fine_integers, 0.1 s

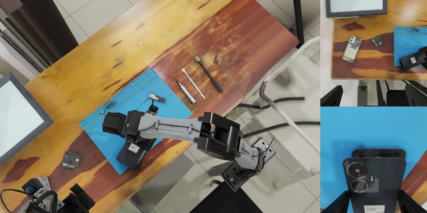R 324 13 43, 1 1 -100, -94 -35 -1, 73. L 276 277 326, 48 2 -87, 2 -100 -1, 92. Camera 152 61 1090, 20 -17 -97, -65 -76 0
32375,1327,4305,-25688,17871,-105,7256,27636,27655,32607,-30302,-263,-7822,9220

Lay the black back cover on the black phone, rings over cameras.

31775,916,3472,-25913,17912,23,5988,27645,27642,32628,-30301,-252,-7840,9220
